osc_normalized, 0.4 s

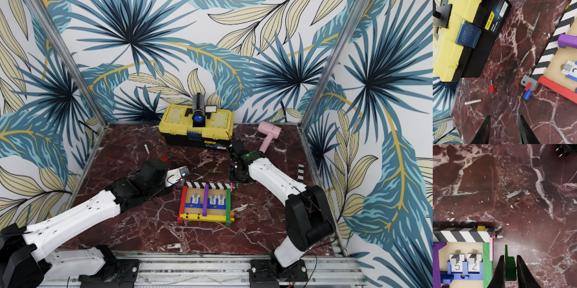R 330 -175 110, 31 -1 -95, -2 -100 0, 11. L 296 107 188, 71 -21 -68, -70 -37 -61, 30. Camera -109 -63 898, 62 -1 -79, 0 -100 2

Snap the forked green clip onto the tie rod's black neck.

[0.002, 0.027, -0.074, 0.001, -0.003, 0.007, 1.00, 0.000, 0.000, 0.000, 0.000, 0.000, 0.000, 0.36]
